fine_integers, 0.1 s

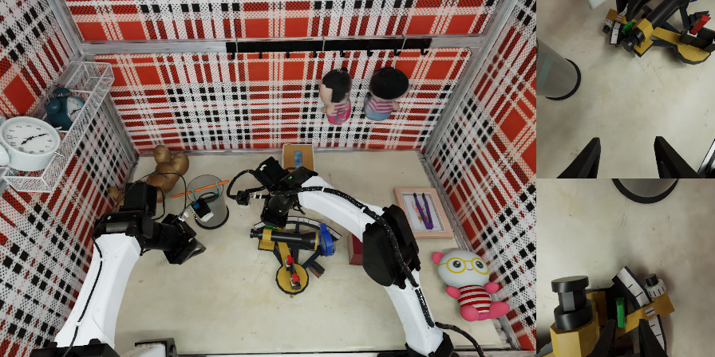R 381 53 106, 19 29 -94, 97 -22 13, 22. L 257 235 198, 32 -47 -82, -82 -57 1, 46. Camera -124 52 898, 64 0 -77, -1 -100 -1
38089,5307,10642,-23213,-18885,-5103,2203,25739,23487,19811,24423,-12828,7539,4557

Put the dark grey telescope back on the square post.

38175,5889,11108,-23173,-18870,-5555,2182,25728,23463,19810,24423,-12827,7534,4628
